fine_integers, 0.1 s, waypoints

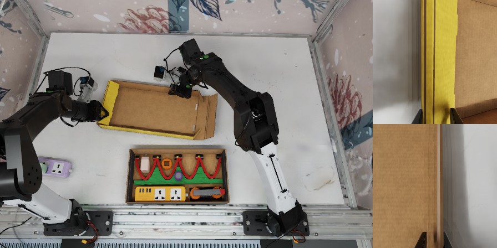R 461 32 28, 7 56 -83, 99 -12 0, 16. L 357 272 40, 29 -37 -88, -10 -93 36, 27. Camera -12 -4 847, 38 -2 -92, 0 -100 2
46065,3175,2753,-19994,-17774,-6187,1575,35744,27217,4000,27268,-569,4338,2722

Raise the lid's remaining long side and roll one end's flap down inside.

46398,3266,2906,-20066,-17630,-6293,5571,35711,27437,4207,27327,-827,4514,2659
